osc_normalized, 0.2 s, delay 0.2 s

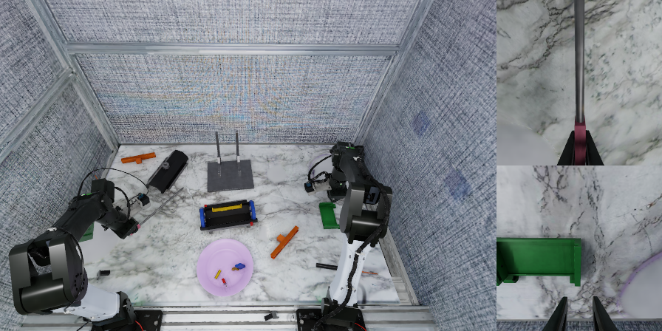R 408 -387 64, 1 -7 -100, 100 0 1, 26. L 279 345 65, 19 -15 -97, -61 -79 0, 9. Camera -126 -51 887, 65 -1 -76, -1 -100 1

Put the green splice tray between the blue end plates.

[0.000, -0.003, -0.028, 0.000, 0.000, 0.000, 0.47, 0.000, 0.000, 0.000, 0.000, 0.000, 0.000, 1.00]
